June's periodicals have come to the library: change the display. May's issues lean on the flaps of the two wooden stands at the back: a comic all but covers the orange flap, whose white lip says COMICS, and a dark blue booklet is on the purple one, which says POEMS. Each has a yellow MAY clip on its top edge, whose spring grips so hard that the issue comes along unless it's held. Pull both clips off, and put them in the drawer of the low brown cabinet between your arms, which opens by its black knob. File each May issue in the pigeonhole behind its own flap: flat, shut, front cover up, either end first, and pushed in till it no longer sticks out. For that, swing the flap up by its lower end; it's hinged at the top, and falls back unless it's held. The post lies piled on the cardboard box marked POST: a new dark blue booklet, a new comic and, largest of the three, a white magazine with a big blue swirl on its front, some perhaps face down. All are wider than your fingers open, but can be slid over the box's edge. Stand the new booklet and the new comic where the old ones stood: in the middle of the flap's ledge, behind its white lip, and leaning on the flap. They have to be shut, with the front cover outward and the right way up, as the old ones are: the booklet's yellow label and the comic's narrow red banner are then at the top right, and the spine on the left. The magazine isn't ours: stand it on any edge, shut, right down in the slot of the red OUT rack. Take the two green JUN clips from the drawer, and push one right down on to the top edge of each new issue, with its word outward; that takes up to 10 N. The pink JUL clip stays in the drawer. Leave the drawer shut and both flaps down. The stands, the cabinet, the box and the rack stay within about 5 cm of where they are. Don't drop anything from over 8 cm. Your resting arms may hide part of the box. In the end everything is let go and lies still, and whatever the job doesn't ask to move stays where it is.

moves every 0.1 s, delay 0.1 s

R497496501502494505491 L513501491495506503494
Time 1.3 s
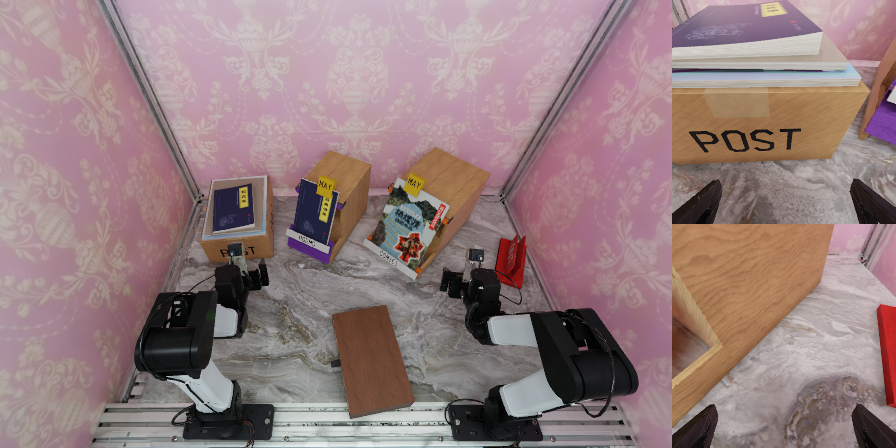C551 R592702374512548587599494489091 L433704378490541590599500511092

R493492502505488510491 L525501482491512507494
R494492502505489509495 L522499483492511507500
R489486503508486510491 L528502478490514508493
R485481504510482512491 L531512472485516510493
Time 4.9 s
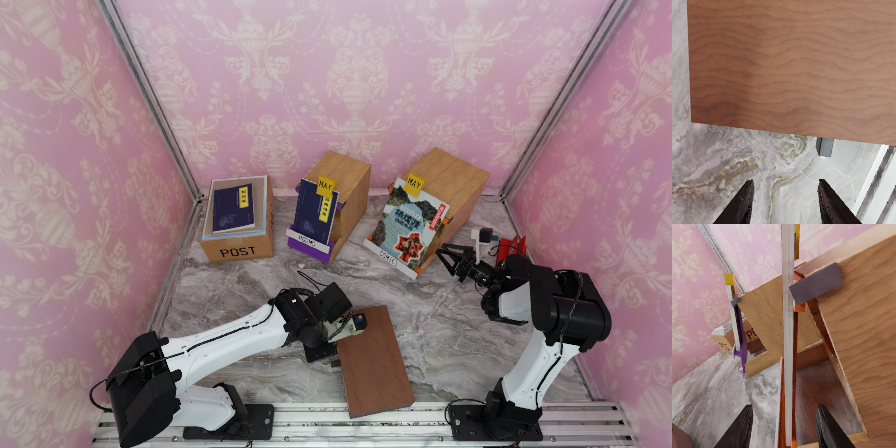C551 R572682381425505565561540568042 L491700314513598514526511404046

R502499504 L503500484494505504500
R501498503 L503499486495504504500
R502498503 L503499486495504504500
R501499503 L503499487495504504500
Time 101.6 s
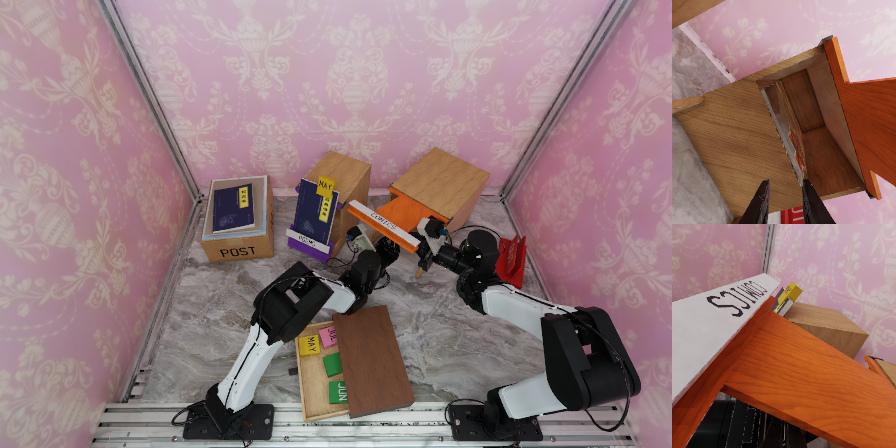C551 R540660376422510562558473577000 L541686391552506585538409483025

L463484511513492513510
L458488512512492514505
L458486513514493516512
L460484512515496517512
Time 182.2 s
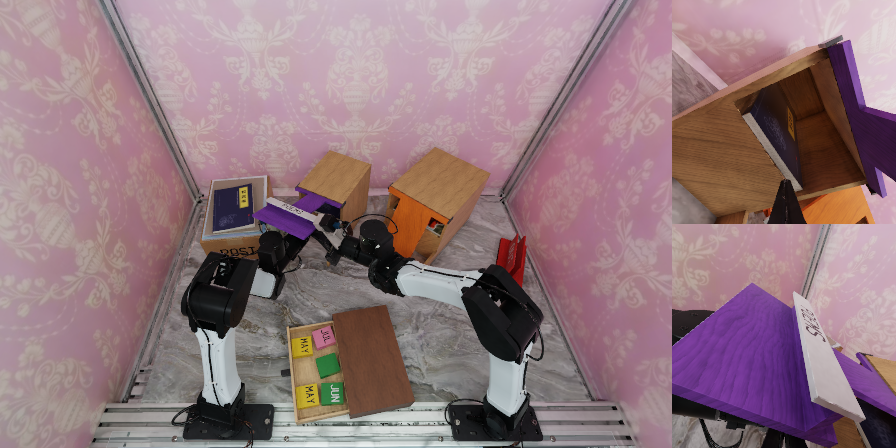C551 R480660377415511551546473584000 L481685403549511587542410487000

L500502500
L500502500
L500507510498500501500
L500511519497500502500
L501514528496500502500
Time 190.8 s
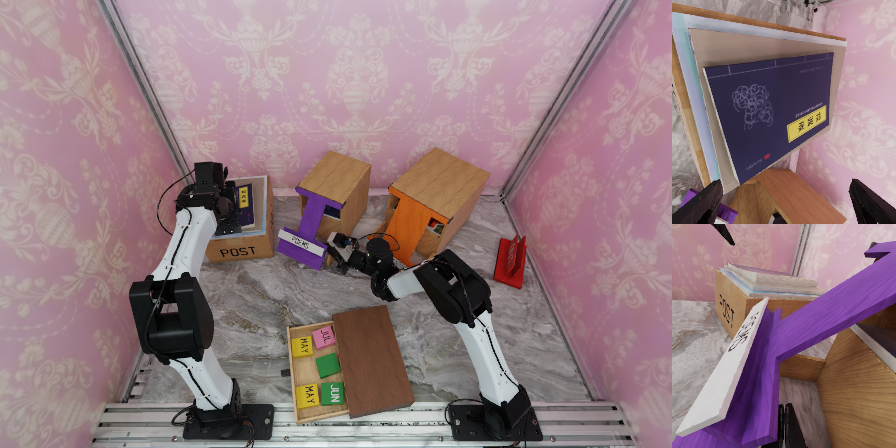C551 R488695393415510551547473584000 L426669402495579560484440578090

R516514513 L495522488488492500500
R518513506 L496518492491495501500
R513511500499498499500 L497515496493496501500
R512512494498498498500 L498513498494497501500
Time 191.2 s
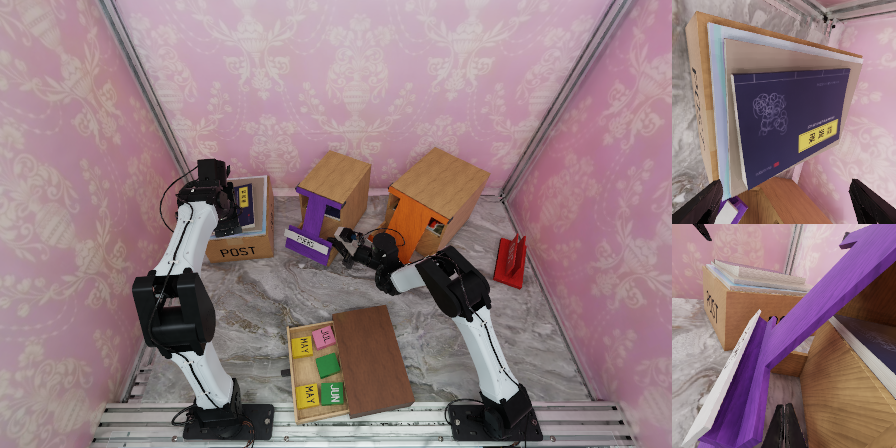C551 R493695398415508552548472583000 L425671399492583556479444580090

R512514490497498498500 L498513499495498501500
R514514489497498497500 L499512499495498502500
R513509490497498498500 L498512500495499502500
R512503492 L498512500495499502500
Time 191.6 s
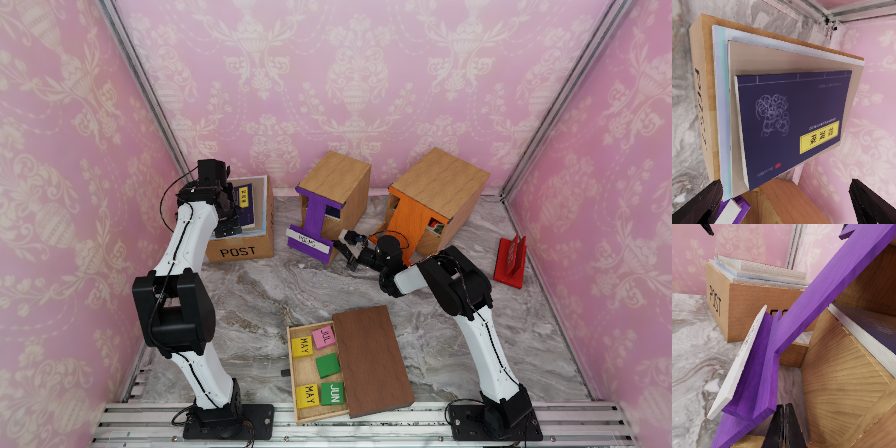C551 R495699395414511550546474585000 L425671399492583555479444580090

R513497494 L498512500495499501500
R513494494 L499512500495498501500
R511491496 L499512500495498501500
R508490497 L499512500495499501500
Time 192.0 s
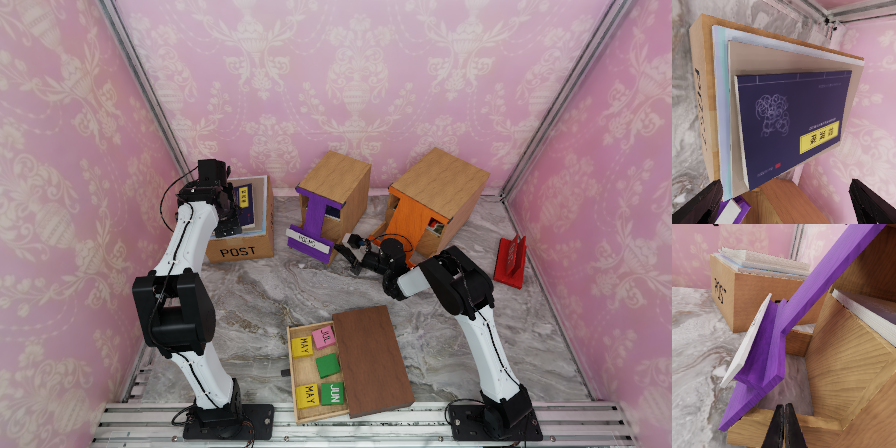C551 R498701394414512550546475585000 L425671399492583555479444580090

R506492498 L498512500495499501500
R505494498 L498512500495499501500
R505495498 L499512500495499501500
R505495498 L499512500495499501500
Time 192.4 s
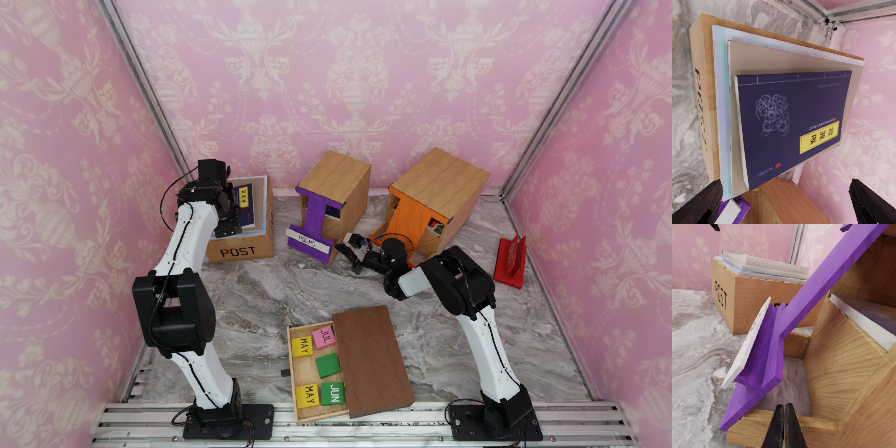C551 R498700394414511550546474585000 L425671399492583555479444580090

R505495498 L499512500495499501500
R505495498 L499512500495499501500
R505495499 L499512500495499501500
R503497500 L499511500495499501500
R502500499 L499508499497499501500
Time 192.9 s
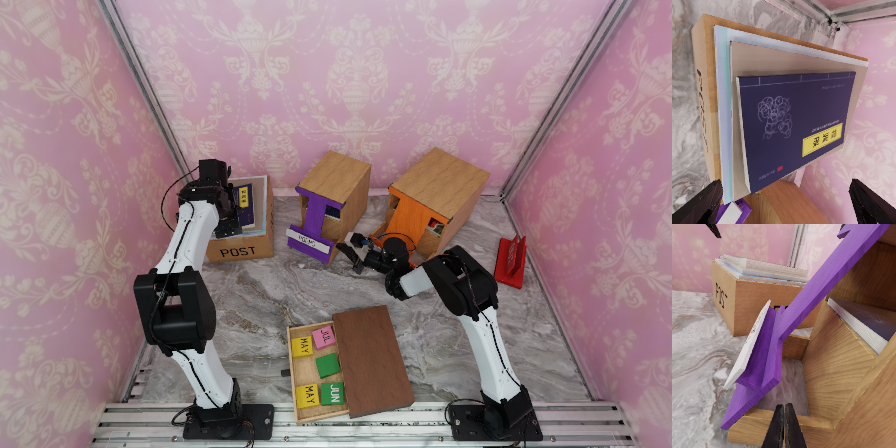C551 R499698394414510550546474585000 L425673399492585553479447582090

R501503499 L499503499
R501503499
R501502499
R501502499
R501502499
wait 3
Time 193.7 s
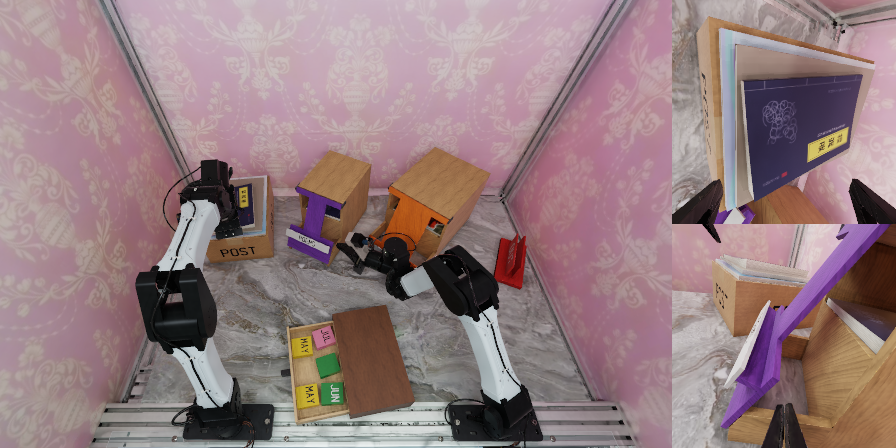C551 R499698393414511550546474585000 L424674399491585552478448582090

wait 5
L500511500500502500500
L500521500500504501500
L501530501500504501500
L501529503501504501500
L500524507504503500500
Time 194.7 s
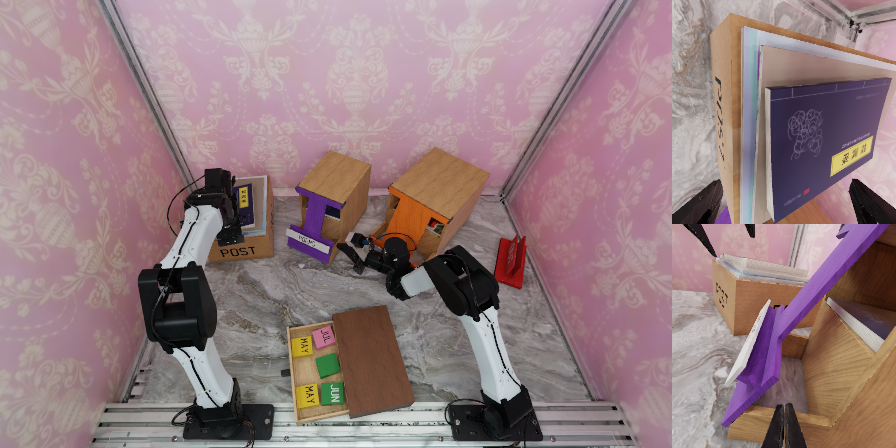C551 R499698393414511550546474585000 L424683397491587548479451585090

L500525508504503500500
L500517508504503500500
L500508508504502500500
L500506509504502500500
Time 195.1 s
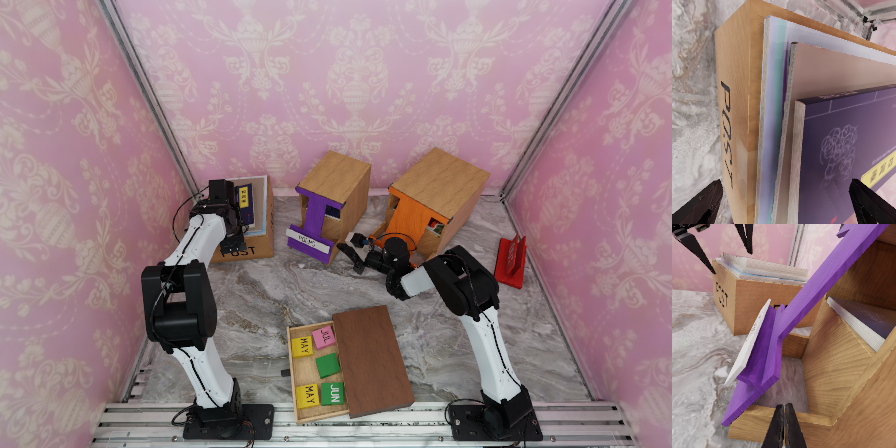C551 R499698393414511550546474585000 L424689397491586550480449584090

L500511506502502500500
L500516504
L500518503
L501515503
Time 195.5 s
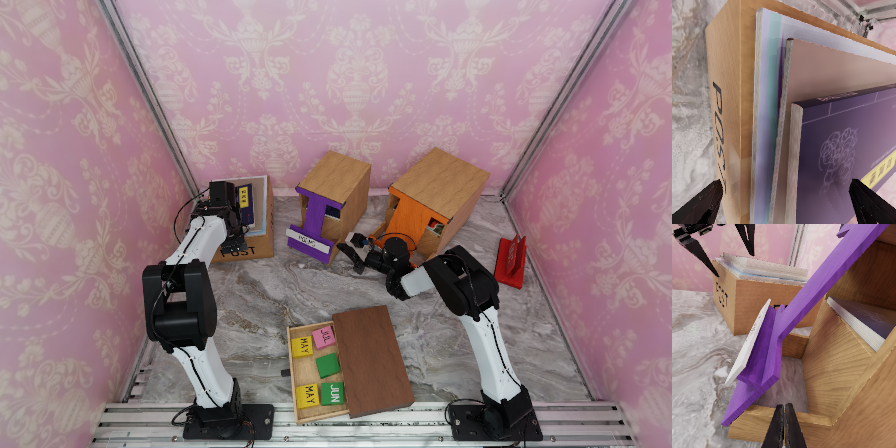C551 R499698393414511550546474585000 L424691398491586551480448583090

L500510503
L501517495496503499500
L502525487491503498500
L503534479487503498500
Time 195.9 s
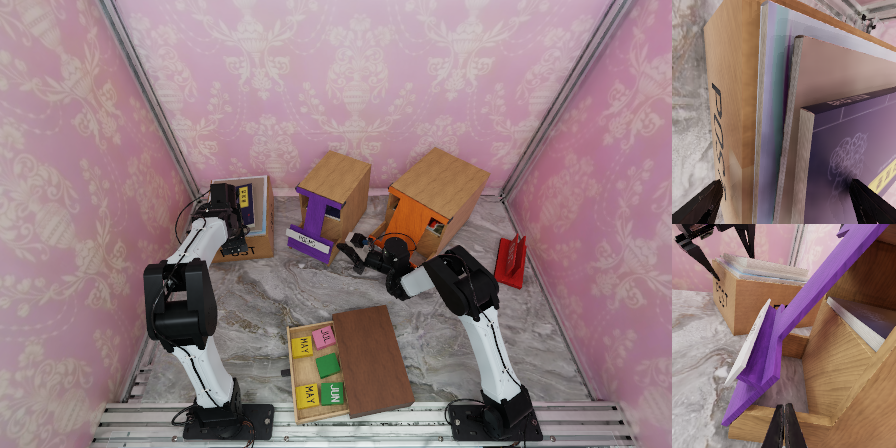C551 R499698393414511550546474585000 L424692398491585552480448583090

L504542472483503497500
L507543461481503497500
L509543452480503496500
L509543448478503496500
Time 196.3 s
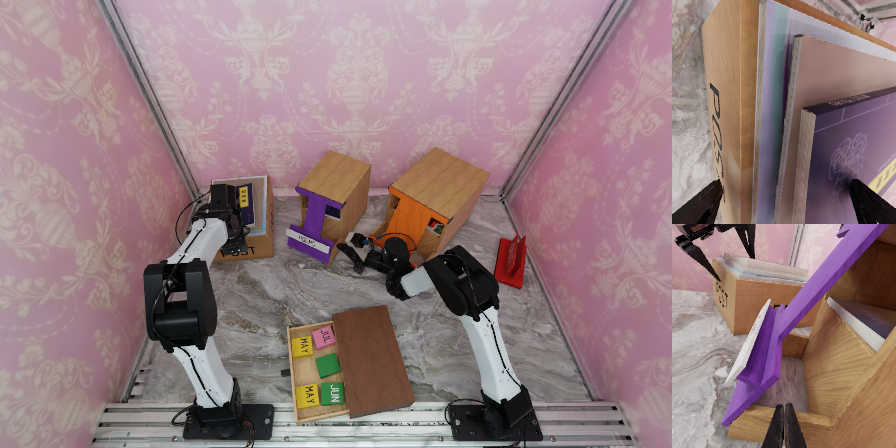C551 R499698393414511550546474585000 L424692398490584553480446582091

L511542443477503496500
L511542442477503496500
L512542442477503496500
L511542447477503496500
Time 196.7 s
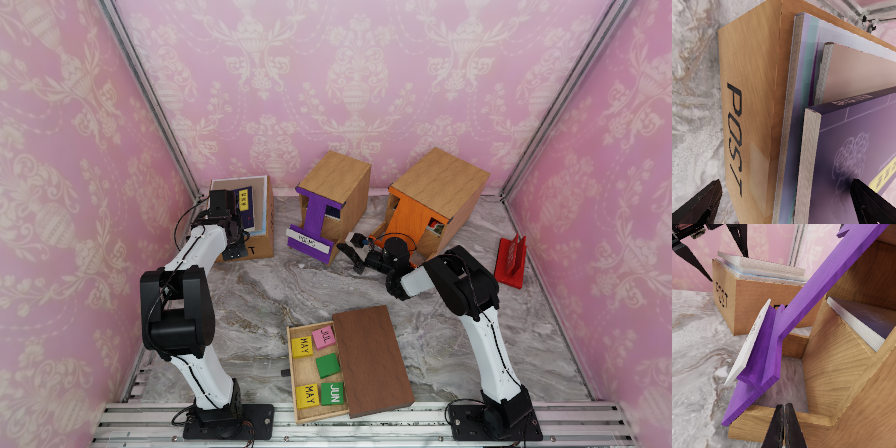C551 R499698393414511550546474585000 L425692393491584553480446582091

L510542450477503496500
L510542450477503496500
L511542448477503496500
L511542447477503496500
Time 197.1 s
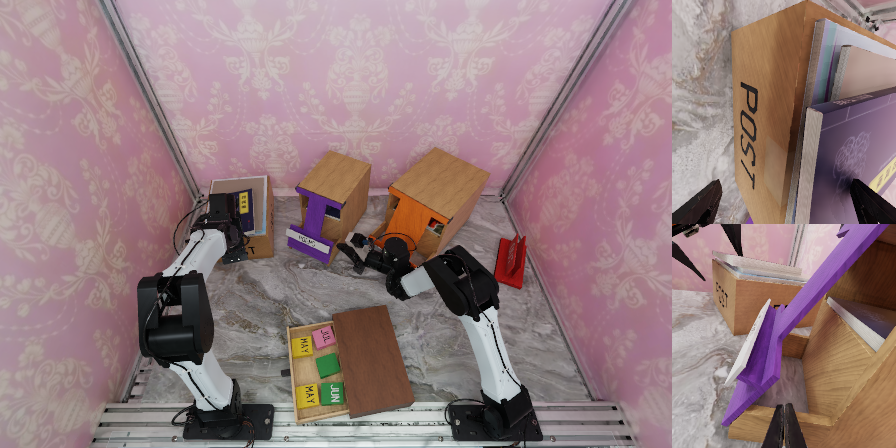C551 R499698393414511550546474585000 L426692391491584553480446582091

L511542448477503497500
L510542449477502497500
L509541453477502496500
L509541455477502496500
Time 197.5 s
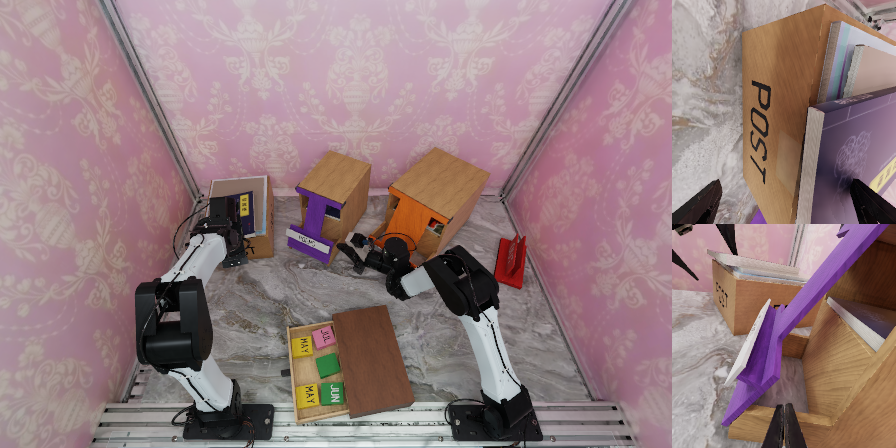C551 R499698393414511550546474585000 L426692388491584553481446582091

L508541456477502496500
L508541456477502496500
L508541456477502496500
L508541456477502496500
L508541456477502496500
L508541456477502496500
L507527468483503497500
L505513479488504498500
L504502488493504499500
L502491498498505499500
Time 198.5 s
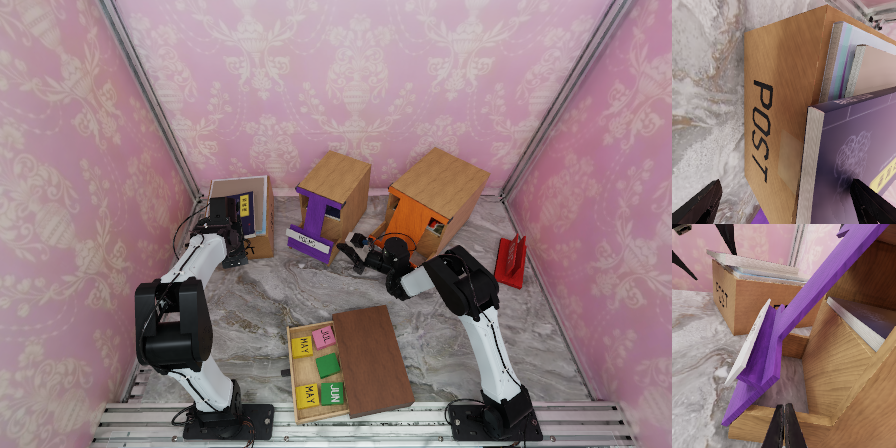C551 R499698393414511550546474585000 L426692388491585552481448583091

L500491510499505499500
L498491522500504499500
L496494533501504499500
L495500534500503499500
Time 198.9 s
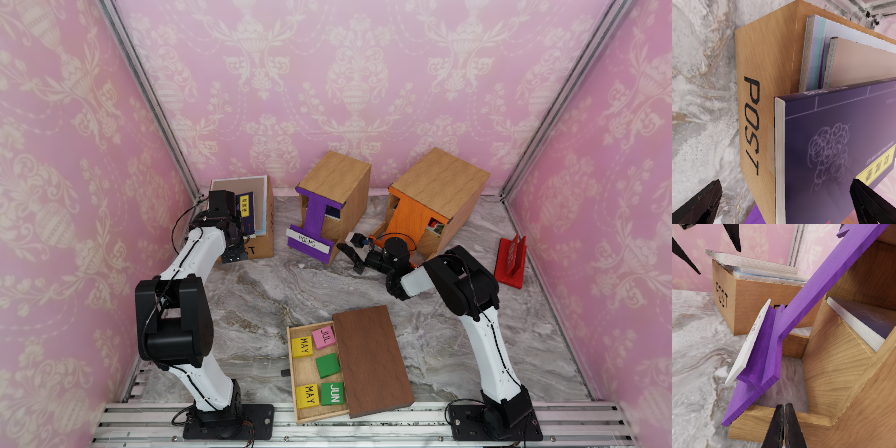C551 R499698393414511550546474585000 L427689393492585552483447583091

L496503521499503499500
L496502510
L498504501
L498508501
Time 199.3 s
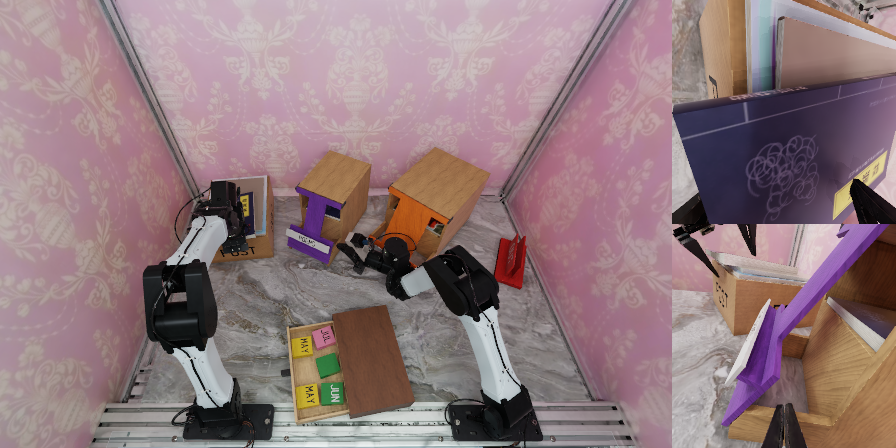C551 R499698393414511550546474585000 L426690398493586551483448584091

L498512501
L498516501
L498514501
L498510503
